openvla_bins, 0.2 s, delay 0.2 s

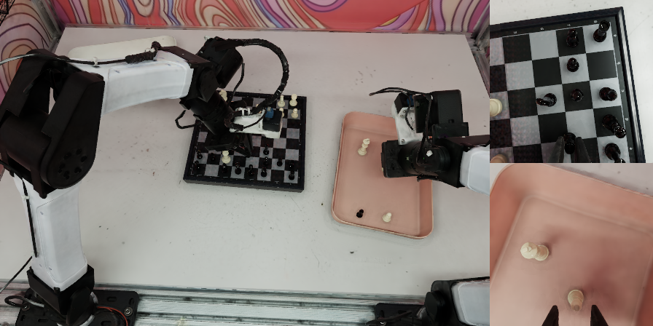R 295 -10 770, -3 -1 100, 100 -8 3, 24. L 3 -29 791, 49 52 70, -22 85 -48, 7. Camera 708, -1 -53 -85

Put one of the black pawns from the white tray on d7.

128 128 128 128 128 128 68 128 128 128 128 127 128 0
